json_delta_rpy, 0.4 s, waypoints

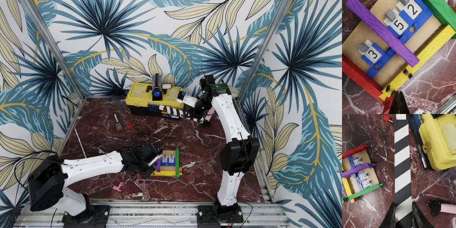R 404 -163 247, 21 46 -86, 92 -40 1, 22. L 187 37 76, 21 -20 -96, -74 -68 -1, 0. Camera -109 -63 898, 62 -1 -79, 0 -100 2

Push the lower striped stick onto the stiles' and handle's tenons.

{"right": {"position": {"x": -9.9, "y": 70.0, "z": 0.0}, "rotation": {"roll": 2.9, "pitch": -0.8, "yaw": 14.9}, "grip": 0.10}, "left": {"position": {"x": 8.0, "y": -26.0, "z": 8.0}, "rotation": {"roll": -3.0, "pitch": -10.2, "yaw": 14.0}}}
